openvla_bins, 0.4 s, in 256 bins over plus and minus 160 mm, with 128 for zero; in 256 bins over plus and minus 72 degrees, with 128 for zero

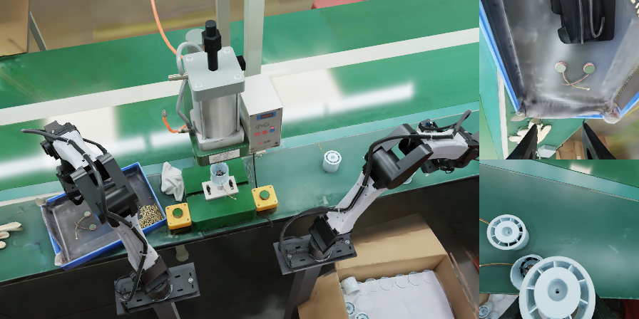R 569 -6 1356, -5 -1 100, 92 -38 4, 51. L -470 104 1267, -20 67 71, 53 69 -49, 42. Camera 1215, 0 -58 -82

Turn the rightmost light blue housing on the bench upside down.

164 135 144 144 125 141 29 128 128 128 128 128 128 116
